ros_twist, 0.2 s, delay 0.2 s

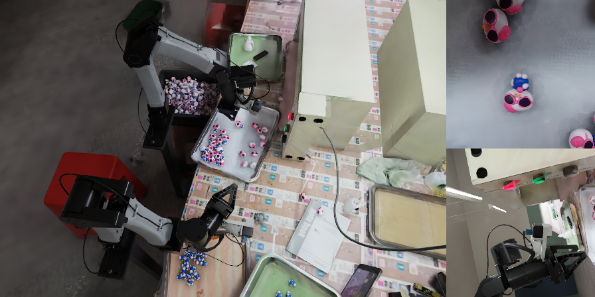R 326 -69 186, 41 91 -1, -18 7 -98, 44. L 288 283 83, 20 3 -98, -23 -97 -8, 48. Camera 355 -402 974, -8 51 -86, 99 16 0

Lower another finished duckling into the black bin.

right_twist: {linear: {x: 0.000, y: 0.000, z: 0.000}, angular: {x: 0.00, y: 0.00, z: 0.00}}
right_gripper: {position: 0.044}
left_twist: {linear: {x: 0.017, y: 0.008, z: -0.090}, angular: {x: -0.05, y: 0.31, z: 0.00}}
left_gripper: {position: 0.048}
